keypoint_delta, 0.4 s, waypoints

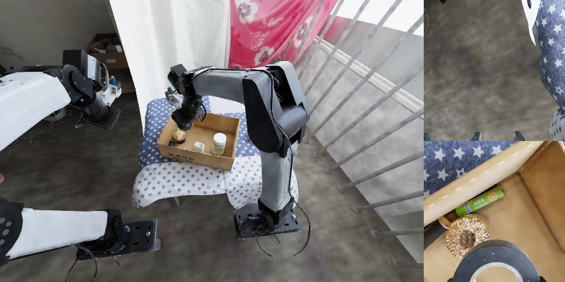R -86 466 432, -23 95 22, 68 -1 73, 59. L -341 387 358, -32 86 40, 91 40 -13, 27. Camera 580, 3 80 59, 100 -4 0

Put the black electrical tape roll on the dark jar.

R478523489500495521484494500 L500500500496498500504502499
